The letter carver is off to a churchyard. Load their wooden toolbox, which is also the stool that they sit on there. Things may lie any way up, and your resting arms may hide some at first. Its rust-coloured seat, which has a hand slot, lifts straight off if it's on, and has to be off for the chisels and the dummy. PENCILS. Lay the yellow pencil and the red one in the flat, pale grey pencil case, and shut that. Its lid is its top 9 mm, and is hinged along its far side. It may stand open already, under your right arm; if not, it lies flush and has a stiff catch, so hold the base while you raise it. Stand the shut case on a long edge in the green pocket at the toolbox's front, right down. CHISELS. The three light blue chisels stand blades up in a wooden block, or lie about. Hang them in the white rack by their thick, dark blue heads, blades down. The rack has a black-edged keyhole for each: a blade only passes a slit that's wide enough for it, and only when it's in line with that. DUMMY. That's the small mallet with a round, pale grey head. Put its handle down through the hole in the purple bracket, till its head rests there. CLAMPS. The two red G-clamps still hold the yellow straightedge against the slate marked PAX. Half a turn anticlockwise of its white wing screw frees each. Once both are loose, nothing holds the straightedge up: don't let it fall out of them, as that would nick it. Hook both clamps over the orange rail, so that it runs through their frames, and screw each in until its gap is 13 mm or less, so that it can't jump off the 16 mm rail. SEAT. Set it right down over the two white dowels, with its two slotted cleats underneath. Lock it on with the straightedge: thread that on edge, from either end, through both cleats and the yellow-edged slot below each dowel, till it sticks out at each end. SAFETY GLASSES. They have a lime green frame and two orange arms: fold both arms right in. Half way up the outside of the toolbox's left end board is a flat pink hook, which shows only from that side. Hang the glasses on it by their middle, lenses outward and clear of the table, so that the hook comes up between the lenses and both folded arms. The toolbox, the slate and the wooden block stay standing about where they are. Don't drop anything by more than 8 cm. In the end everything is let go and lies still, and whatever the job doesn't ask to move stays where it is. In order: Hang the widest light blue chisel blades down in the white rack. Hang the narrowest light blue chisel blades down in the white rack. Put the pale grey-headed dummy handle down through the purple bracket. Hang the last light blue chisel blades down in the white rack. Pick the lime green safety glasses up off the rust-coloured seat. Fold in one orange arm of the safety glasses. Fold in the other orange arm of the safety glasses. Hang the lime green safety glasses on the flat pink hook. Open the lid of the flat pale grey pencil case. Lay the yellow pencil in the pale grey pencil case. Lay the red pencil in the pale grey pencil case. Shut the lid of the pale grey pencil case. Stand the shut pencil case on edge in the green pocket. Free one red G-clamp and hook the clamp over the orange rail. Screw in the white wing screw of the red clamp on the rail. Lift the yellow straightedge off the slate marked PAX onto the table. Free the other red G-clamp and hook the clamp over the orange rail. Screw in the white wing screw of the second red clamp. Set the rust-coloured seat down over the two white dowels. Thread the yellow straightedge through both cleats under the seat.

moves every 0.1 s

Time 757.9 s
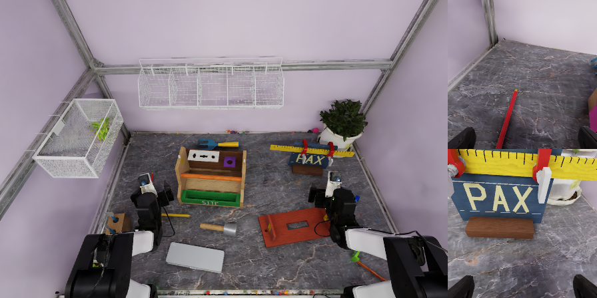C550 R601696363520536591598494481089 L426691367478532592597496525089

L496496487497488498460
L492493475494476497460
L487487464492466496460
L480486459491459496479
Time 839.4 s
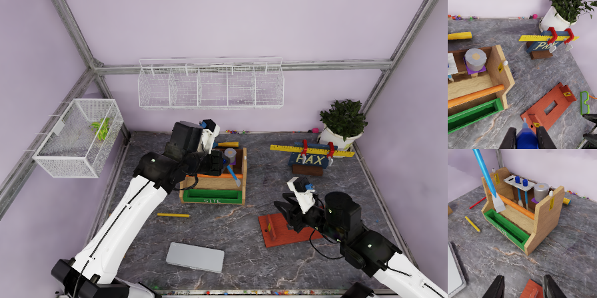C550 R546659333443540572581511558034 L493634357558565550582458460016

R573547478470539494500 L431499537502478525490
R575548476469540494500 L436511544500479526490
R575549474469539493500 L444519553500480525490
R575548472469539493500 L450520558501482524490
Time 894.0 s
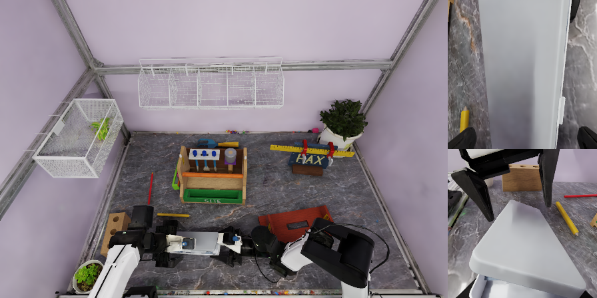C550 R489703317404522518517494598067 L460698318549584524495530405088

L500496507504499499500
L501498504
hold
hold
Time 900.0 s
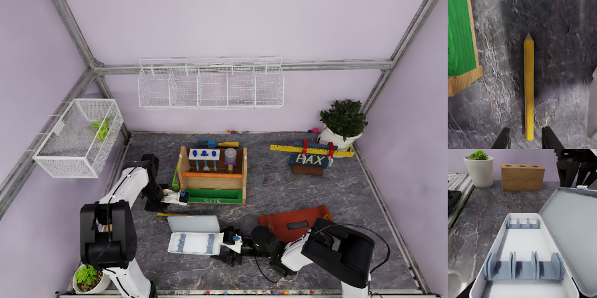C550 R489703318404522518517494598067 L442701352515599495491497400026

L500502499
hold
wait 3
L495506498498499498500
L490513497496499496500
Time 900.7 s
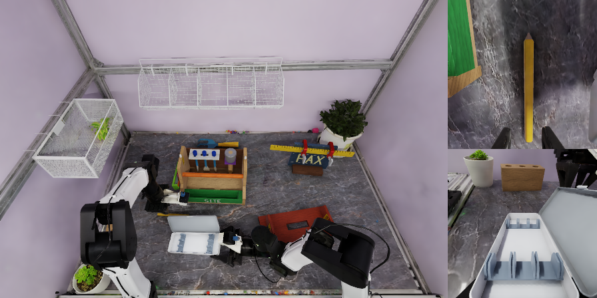C550 R489703318404522518517494598067 L442703351515599495492496400026

L491518497496499495500
L494518498497500494500
L500514499499501494500
L504510501501502494500
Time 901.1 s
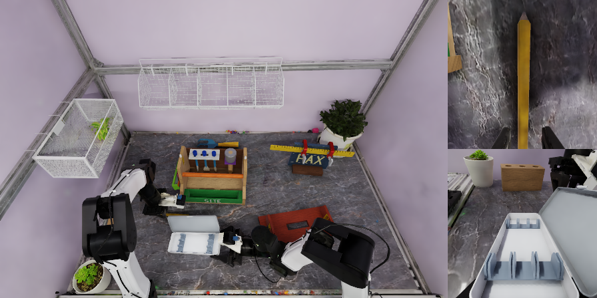C550 R489703318404522518517494598067 L439709350518598490494491401026

L505508501501501495500
L505507501501501496500
L505507502501501497500
L506508501501501497500
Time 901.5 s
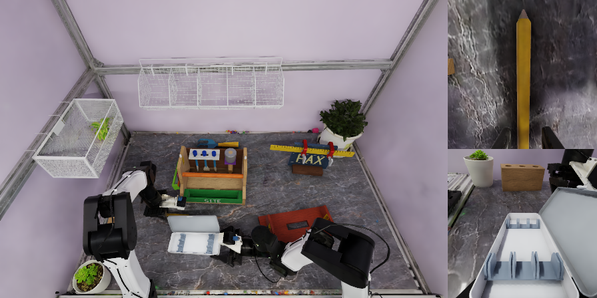C550 R489703318404522518517494598067 L439711350518598490494491401026

L506507501501501497500
L505504501501501497500
L505501502501501497500
L504500502501501497500
L505500502501501497500
L505500502501501497500
L505500502501501497500
L504500502501501497500
L504500502501501497500
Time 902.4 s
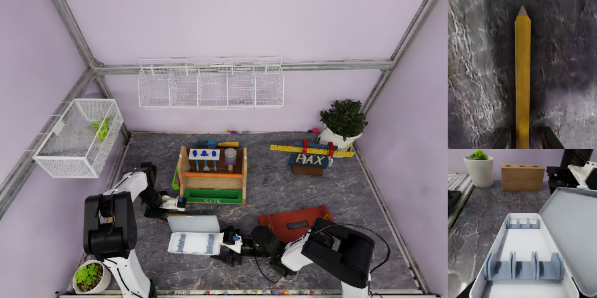C550 R489703318404522518517494598067 L439713350518598490494491401026

L505500502501501497474
L505500502501501497474
L505500501501501497490
L504500501501501497491
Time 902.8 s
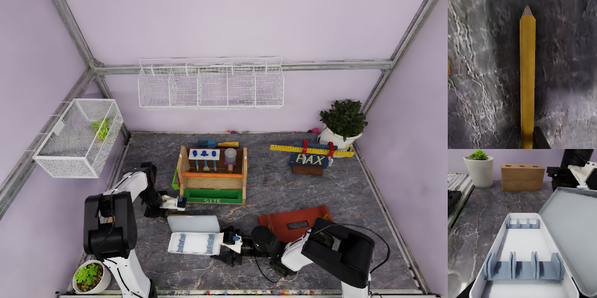C550 R489703318404522518517494598067 L439713350519598490494491401009

L504500501501501497491
L504500501501501497491
L504500501
L504500501
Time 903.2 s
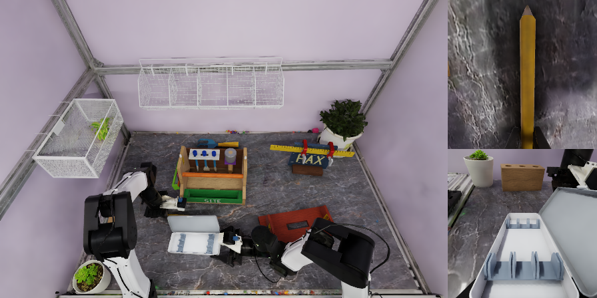C550 R489703318404522518517494598067 L439713350519598490493491401009

L504500501
L504500501
L504500501
L504500501
L503500501
L503500501
L502479503
L500457504500499498491
L497437506
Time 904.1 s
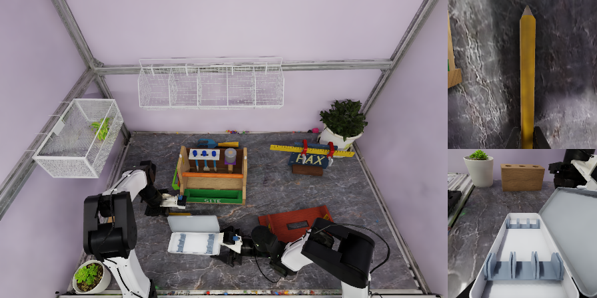C550 R489703318404522518517494598067 L441708352524597490492492401009

L493424506
L497423489501499501491
L501426472502500498491
L507442456503501494491
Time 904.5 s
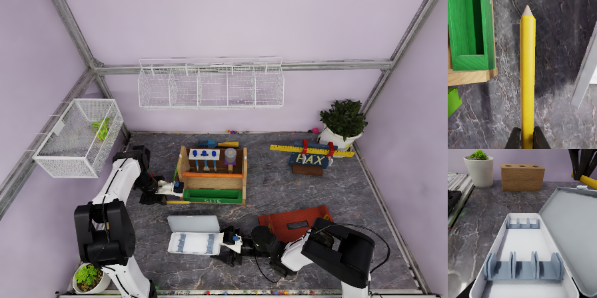C550 R489703318404522518517494598067 L443689352528596495492497400009

L511456451506501492491
L511471451506501491491
L513481452507501491491
L514484457509501490491
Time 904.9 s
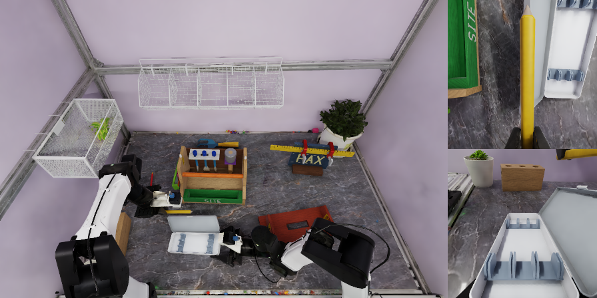C550 R489703318404522518517494598067 L448680337540592500490504401009

L513486460510501490491
L515495467510501492491
L518506471510501493491
L517513475508501494491
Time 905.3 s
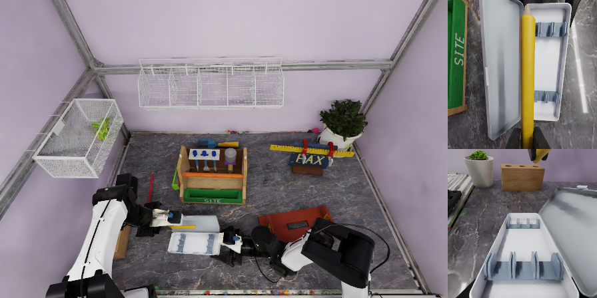C550 R489703318404522518517494598067 L453681324551586506490512401009

L515518483508500496491
L513519491508500498491
L511519495507499499491
L506514499506498501491
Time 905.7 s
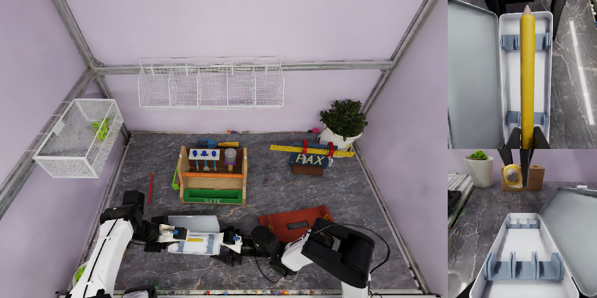C550 R489703318404522518517494598067 L459689318556582507489516402009

L503510504505497502491
L501509506504497503491
L500509505503497503491
L499508505503497503491
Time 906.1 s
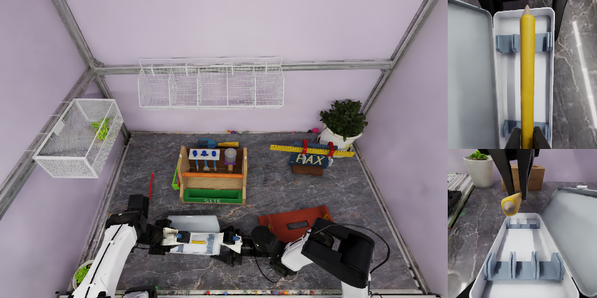C550 R489703318404522518517494598067 L461693318557581509489519402009

L498507505503497503491
L498506505502497503491
L498506504502497504491
L498506503502497504491
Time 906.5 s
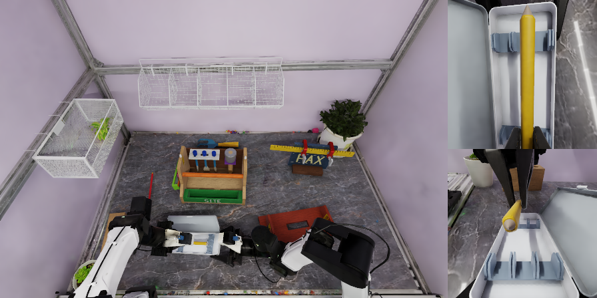C550 R489703318404522518517494598067 L462696318558581509489519403009

L497504503501497504491
L495501504501497504491
L495499504502497504491
L495499503501497504491
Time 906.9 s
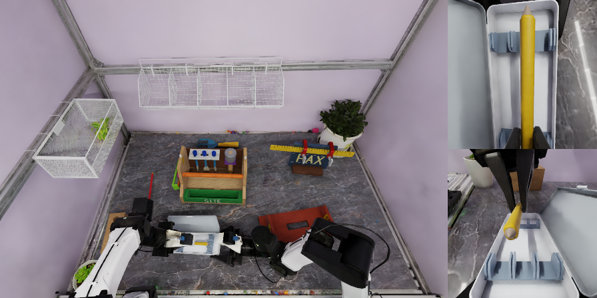C550 R489703318404522518517494598067 L462697318558581510489520403009

L495499502501497504491
L494499502501497504491
L494499502501497504491
L494500502500498504491
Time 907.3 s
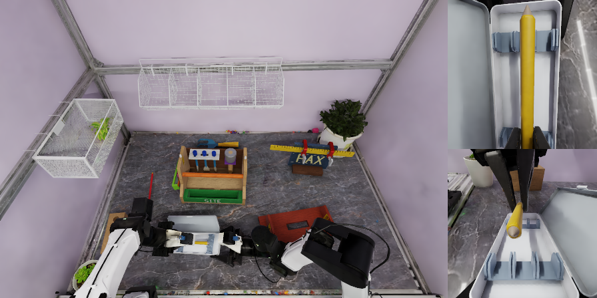C550 R489703318404522518517494598067 L462696318557581512491520403009

L495501501500499503491
L496500501
L498499501
hold
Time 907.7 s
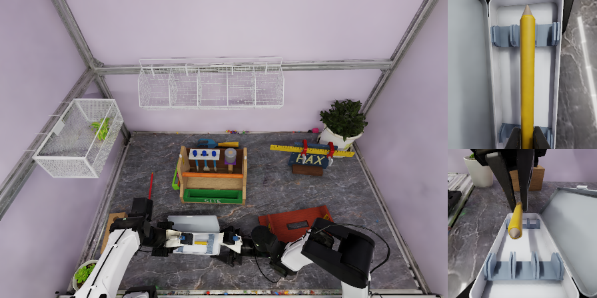C550 R489703318404522518517494598067 L461697318555583512491520402009

L500498502
L500498502
L500498502
L500498502
hold
